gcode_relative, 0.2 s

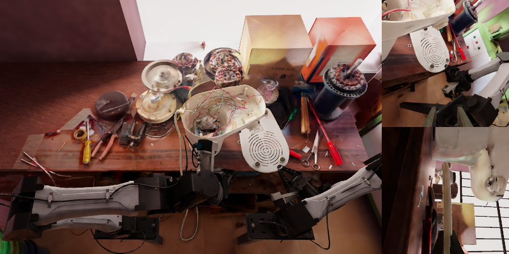R 195 -288 40, 74 67 7, -13 4 99, 9. L 114 -69 232, 49 -71 -51, -30 -69 66, 27. Camera -93 20 858, 50 2 -87, 0 -100 -2

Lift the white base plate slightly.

T1 G91 G1 X0.0 Y0.0 Z0.0 A-0.3 B0.0 C-0.1 S0.0
T2 G91 G1 X0.0 Y0.0 Z0.0 A0.0 B0.0 C0.0 S26.1
